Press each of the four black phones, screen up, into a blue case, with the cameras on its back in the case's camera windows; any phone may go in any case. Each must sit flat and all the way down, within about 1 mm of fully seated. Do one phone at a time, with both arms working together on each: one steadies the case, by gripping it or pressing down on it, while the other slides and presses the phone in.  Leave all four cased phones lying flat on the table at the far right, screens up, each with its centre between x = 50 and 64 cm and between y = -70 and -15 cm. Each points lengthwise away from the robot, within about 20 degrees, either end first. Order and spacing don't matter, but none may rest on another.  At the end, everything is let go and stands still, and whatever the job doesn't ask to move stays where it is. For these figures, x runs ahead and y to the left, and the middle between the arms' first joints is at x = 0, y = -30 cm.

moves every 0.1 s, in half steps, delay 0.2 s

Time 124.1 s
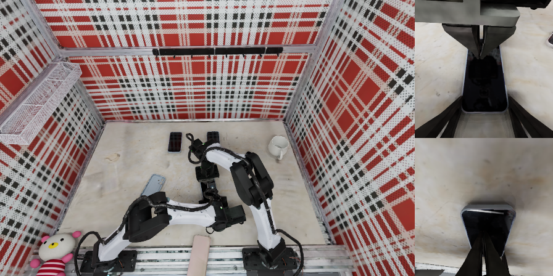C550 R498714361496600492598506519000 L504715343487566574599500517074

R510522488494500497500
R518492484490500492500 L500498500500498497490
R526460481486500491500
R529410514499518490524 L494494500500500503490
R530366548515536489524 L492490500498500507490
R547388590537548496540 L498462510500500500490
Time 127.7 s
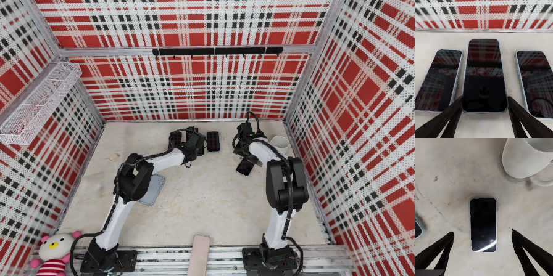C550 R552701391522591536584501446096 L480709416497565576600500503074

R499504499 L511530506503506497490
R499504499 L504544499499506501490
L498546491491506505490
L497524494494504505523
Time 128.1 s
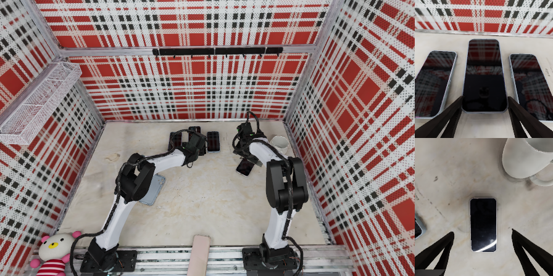C550 R552701391522591536584501446096 L482711416500564577600497502074

L499498499499504501523
L499490501500502503516
L497492500
L496494498
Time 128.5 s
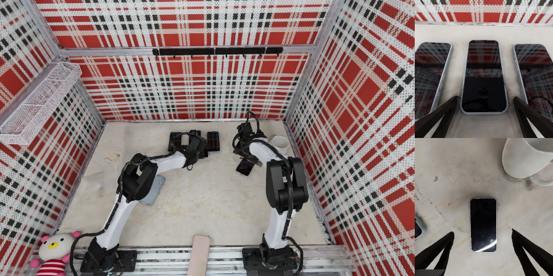C550 R552701391522591536584501445096 L482715416501565576600498501095

L496494498
L496494498
L496494498
L497494497
L497494497
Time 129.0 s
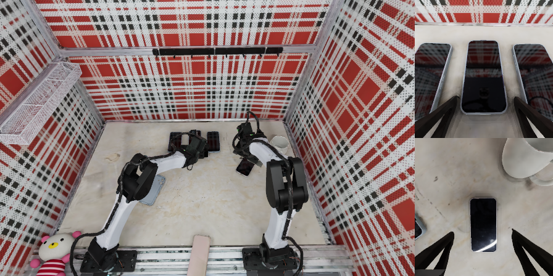C550 R552701391522591536584501445096 L482715416501565576600499500095

L497494500
L499492501
L500490503
L501490501
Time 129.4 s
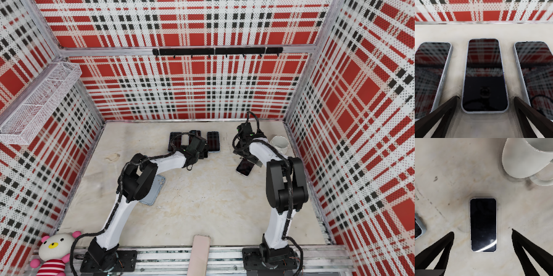C550 R552701391522591536584501445096 L482716415500566575600500500095

L501488504
L501488504
L501488504
L503490503
L501492501
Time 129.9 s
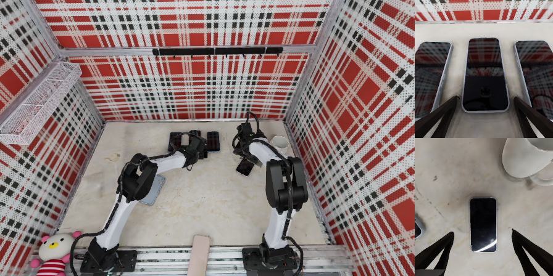C550 R552702391522591535584501446096 L482715415500566575600500500095

L501492501
L501494501
L501494501
L500494500
L500496500
hold
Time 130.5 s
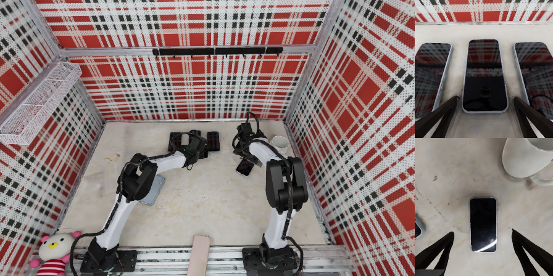C550 R552702391522591535584501446096 L482714415500566575600500500095

hold
L501504499
L500504500
R500488524494496511500 L503480503501500499500
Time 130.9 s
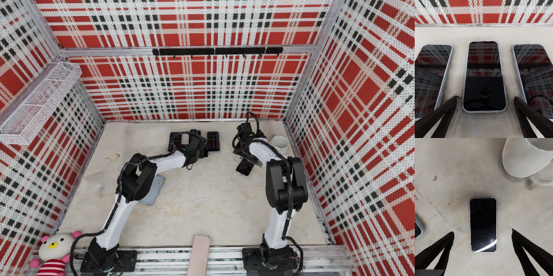C550 R552702391522591535584501446096 L482714415500566576600500500095

R498476548486492521500 L505456506
R507478561469490534500 L505434506503500497500
R523486555453492543500 L504418504
R536516513440496538500 L487432477503506497500
R537544469434498528500 L470458449501510499500
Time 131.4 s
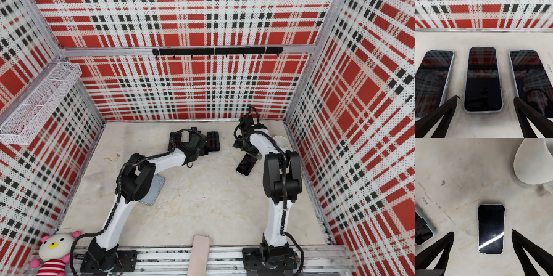C550 R553699403510596527584506447096 L483706417501564577600498500095

R518546448448496517500 L442492407497516500500
R506530459470496509500 L432512386497522500500
R498504474488496505500 L422524373496526501500
R499488490 L419522376497526500500
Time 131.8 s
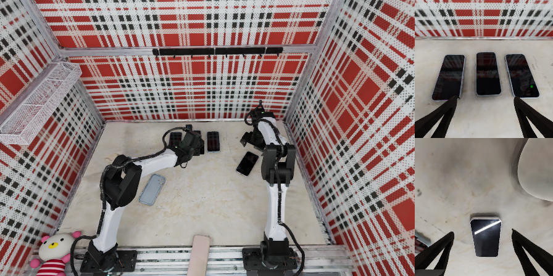C550 R559708402501600502583501444096 L475699403506565576600498494095

R500488494 L417522376496528501500
R500488494 L417526373494530503500
R500486497 L416534366491530505500
R500486497 L414542362490530507500
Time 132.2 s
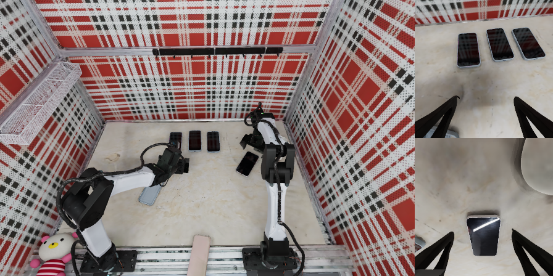C550 R559709402500600501583500444096 L459701381513568572599499483095

R500486497 L416540360491530505500
R500486497 L416538363490528504500
R500486497 L421534372491524502500
R501486499 L424538378488520505500
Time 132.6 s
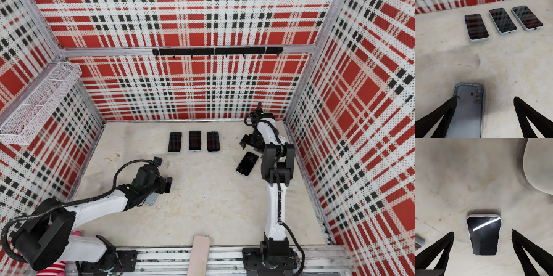C550 R559709401499600501584501445096 L441701357522568570596499471095

R501486501 L437544401487514506500
R501488501 L447546421484506509500
R500488503 L470552446481506509500
R501490504 L485556460478506509500
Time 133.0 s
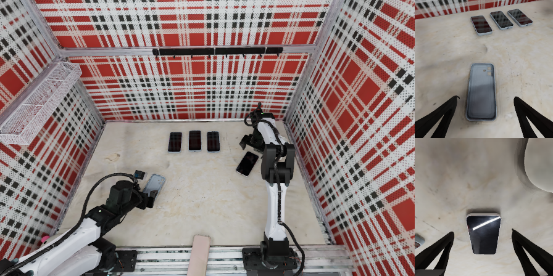C550 R559708401499600500584501446096 L431699345525564573595499468095

R500494503 L494556470478506509500
L497550476481504506500
L497548479483504505500
L497546481486504505500
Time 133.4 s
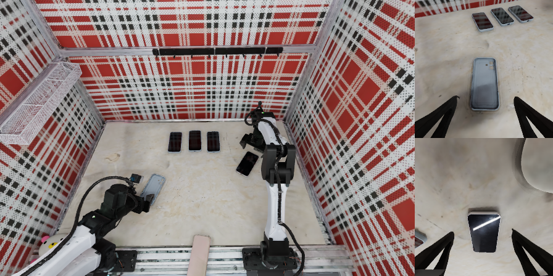C550 R559707401499600501584502446096 L430700343525565571595500468095

L496538484487502504500
L498520491491502502500
L500504497
L501498501
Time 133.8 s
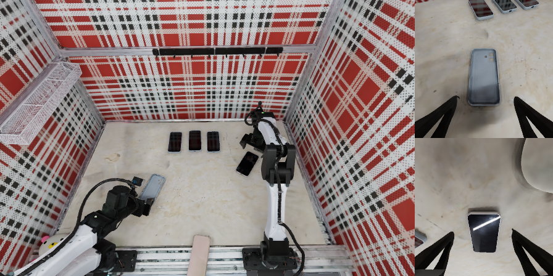C550 R559707401499600501584502446096 L429706341524571566594500466095

L501496501
L500496503
L500496503
L500496503
L500496503
L500496503
L501496501
L501496501
hold
L501496501
hold
L501496501
L501496501
L501496501
L500496503
R501520507503500500500 L505500514510498496500
R501538516506500500500 L510502526517500492500
R500558508 L510522523516500494500
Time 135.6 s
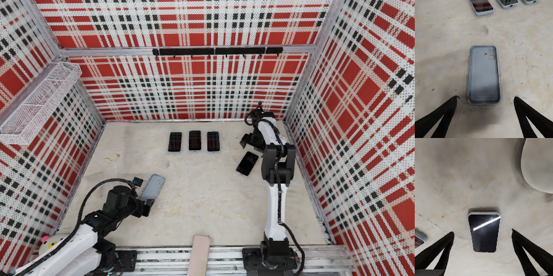C550 R559707401499600502584502446096 L429706341524572566594499466095

R497574500 L504548513510500496500
R498568491497500500500 L499558499503500500500
R497550494497500500500 L497550494500500500500
R499530499 L497528497500500500500
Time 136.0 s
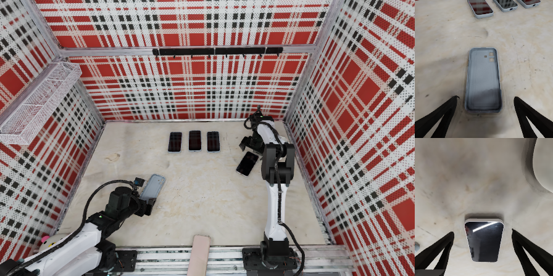C550 R559715400499600501584501446096 L430713342525571566594499466095

R499526493 L497516497
R501526489 L497512494
R501524489 L496512493
R500520492 L495514491
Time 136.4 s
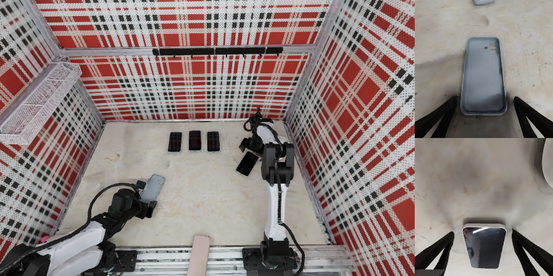C550 R559716401499600502584502446096 L430715342525571566594499466095

R500520492 L495514491
R499520490494500500480 L493516490499500501484
R499516490494500500480 L495514491497500503484
R500506492494500500473 L496504496499500501481
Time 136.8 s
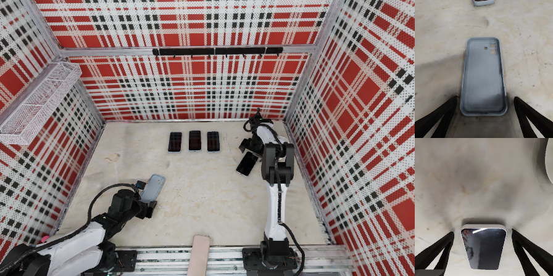C550 R559717401499600502584502446087 L430716342525571566594499466089

R501498489494500500483 L497500494497500503489
R499484487493500501489 L497498494499500501494
R499468487493500501490 L497496497
R500454494497500500490
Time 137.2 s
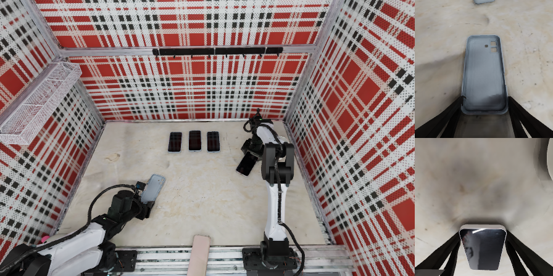C550 R559717400499600502584502446071 L430716342524571566594500466074

R500442506
R500454506 L499500499499500501506
R501466501
R500484494
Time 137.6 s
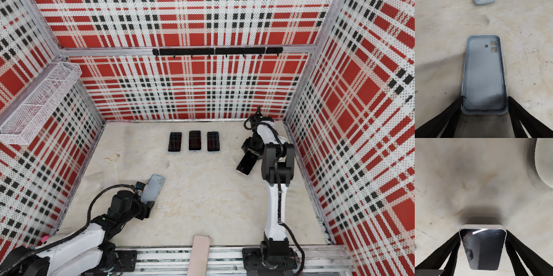C550 R559711401499600502584502446071 L429716341524571566594500466074

R500488492
R500488497 L501496501
R500488497 L501496501
R500488500 L501496501
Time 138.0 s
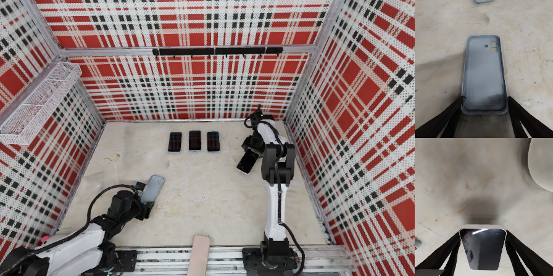C550 R559711400499600500584501446071 L429716341524571566594500466074

R500492500 L501496501
R500494500 L503496503
L503496503
L503496503
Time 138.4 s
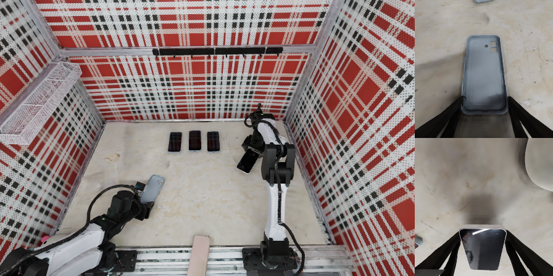C550 R559709400499600500584501446071 L429716341524571566594500466074

L501496504
L500496503
L500498503
L500498503
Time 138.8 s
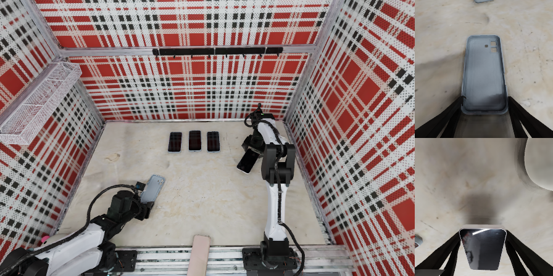C550 R559709400499600500584501446071 L429716341524571566594500466074

L500498503
L500498503
L503498503
L503498503
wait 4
L502450520509492495500
L504402540519486491500
L529374544519482488500
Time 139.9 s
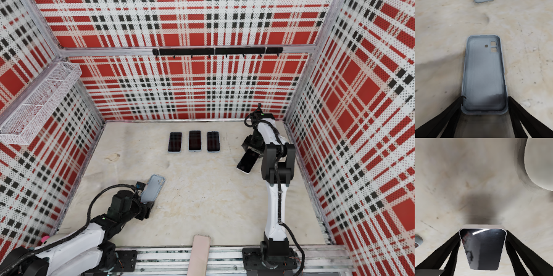C550 R559709400499600500584501446071 L429715342524571566594500466074

L551382532509480489500
L601420527501486486500
L630442536501488483500
L643476535496490487500
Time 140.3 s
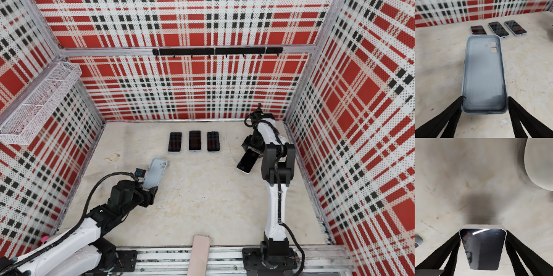C550 R559709400499600500584501446071 L445690351529558576595495468074

L646490535495490491500
R500492494 L640490535497490494500
R499484487496498498490 L639496533496492498500
R495474483494500497490 L627504530496492501500
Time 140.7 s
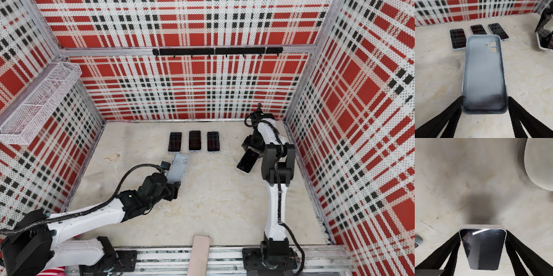C550 R559709400499600500584501446071 L468691355530562572594493466074

R491466476493500493490 L619514527496494504500
R457446488512498492490 L597520520497496500500
R422428501529496490490 L577526516500500497500
R375430482534490493490 L528552507499498501500
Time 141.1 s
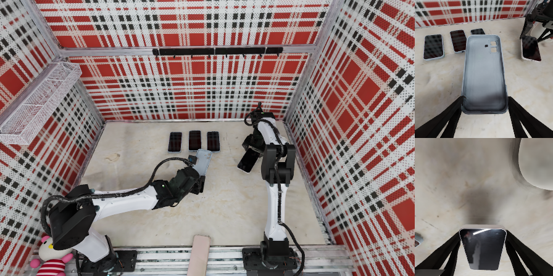C550 R558707399502600499584498445071 L493690360533562571593491465074

R344440466534486493490 L497570506498498504500
R334444470526484493490 L484572501
R335446485517484492490 L480578496497498506500
R343468530520488495490 L476586492494498511500
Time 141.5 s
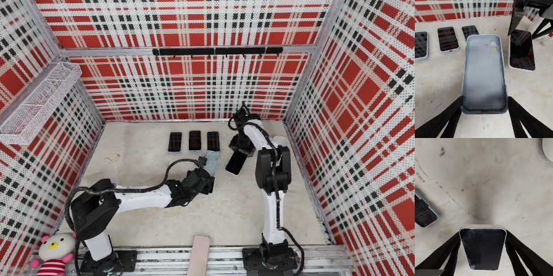C550 R531697392506599513590500457071 L497699361533562571593491465074

R349492557521490497490 L474590489491500514500
R343540524512492510490 L479602471482508519500
R339566490509490519490 L490608447476518522500
R378554452502492523490 L509586438475524517500
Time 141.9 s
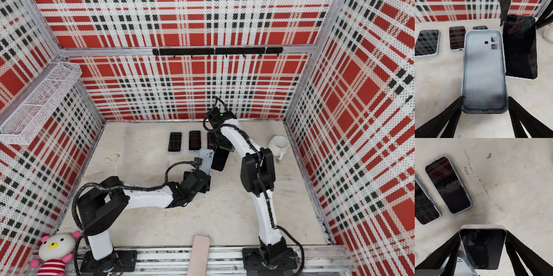C550 R515697399517596523593492463071 L489706367520561576597496477074

R403536432492490524490 L521560443478528512500
R418508445493492528490 L533538451481528503500
R429478476503496530490 L537522458487526498500
R429468481504494531490 L540514466490524495500
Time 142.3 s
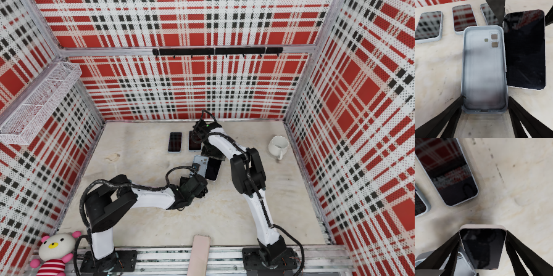C550 R511707392520596518593487465071 L486713363515568572597503477074

R429468484503492530490 L540514466490524495500
R429470484503492530490 L540514466490524495500
R429470484503492530490 L540514466490524495500
R429470484503492530490 L540514466490524495500
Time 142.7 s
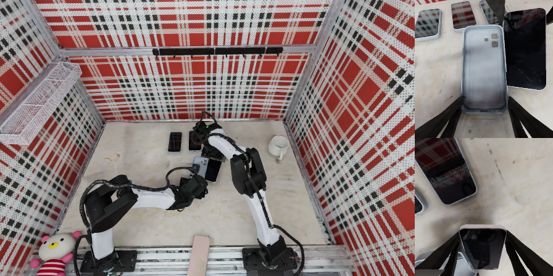C550 R511707392520596518593487464071 L486713363515568572597503477074

R429470484503492530490 L540514466490524495500
R475480499507488531490 L518510473489528497500
R520492517510482532490 L498504480487532498500
R552488498504486529490 L501500480489526497500
R570476485502490520490 L501492480494516497500
R555452483504496513490 L506494483482510498500
R532438482502498509490 L508498482469510499500
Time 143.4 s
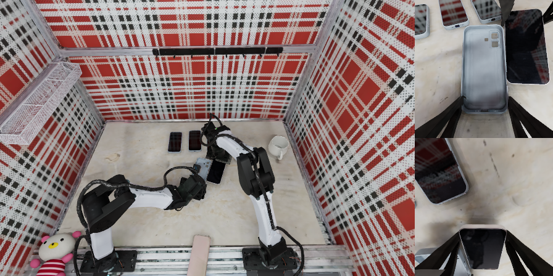C550 R519709389510598516594496467071 L487714362524570567595500467074

R501434486505498506490 L499502484460508504500
R483438478503498506490 L485510487457504509500
R464452484504498504490 L473524482467500514500
R447462489505498506490 L464534476477500516500
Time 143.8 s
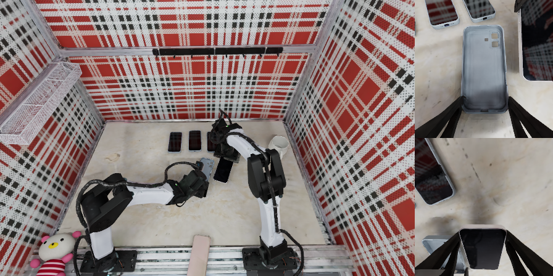C550 R524702388509598517594497466071 L491711363528576558593493464074

R457472491505498506490 L470534479487498512514
R475482493504498504490 L479524489494498508508
R493490495 L485512498511494501500
R497490497 L488502505529492496500
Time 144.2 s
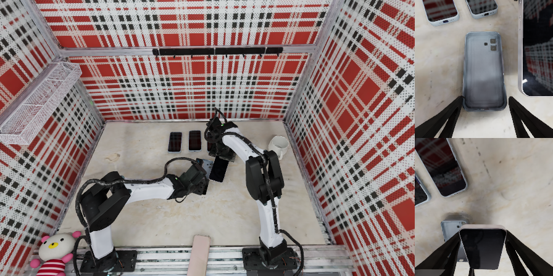C550 R517698386507598518595499468071 L490711363526579555593494464085

R499490499 L479518489527494500500
R499490499 L473528470522498507500
R499490499 L478518476514500506500
R499490499 L481508488508500506500
